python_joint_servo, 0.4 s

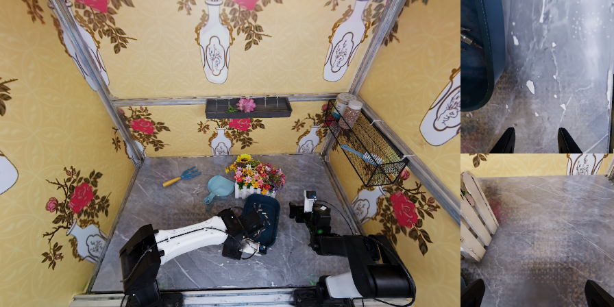R joints -1 84 14 43 -2 2, 350 -307 83, 90 1 -43, 0 -100 -3, 93. L joints -63 102 77 -62 -3 41, 159 8 103, 8 -3 -100, -97 25 -8, 40. Camera -104 13 892, 70 0 -71, -2 -100 -2
right.servo_j([-0.011, 1.461, 0.249, 0.755, -0.030, 0.033])
right.gripper.move(0.093)
left.servo_j([-1.108, 1.773, 1.339, -1.074, -0.052, 0.721])
left.gripper.move(0.040)

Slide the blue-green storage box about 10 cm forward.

left.servo_j([-1.060, 1.519, 1.104, -1.021, -0.014, 0.730])
